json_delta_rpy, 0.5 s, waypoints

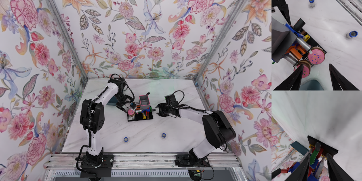R 342 -111 65, 41 47 -79, -86 -10 -50, 41. L 314 115 140, -18 -42 -89, -76 63 -14, 66. Camera -124 71 882, 63 -1 -77, 0 -100 1

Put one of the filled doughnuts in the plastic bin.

{"right": {"position": {"x": 9.3, "y": -0.9, "z": 38.6}, "rotation": {"roll": 4.5, "pitch": -1.2, "yaw": 1.5}}, "left": {"position": {"x": -6.7, "y": 1.8, "z": 13.0}, "rotation": {"roll": -0.2, "pitch": -0.1, "yaw": 6.0}, "grip": 0.82}}
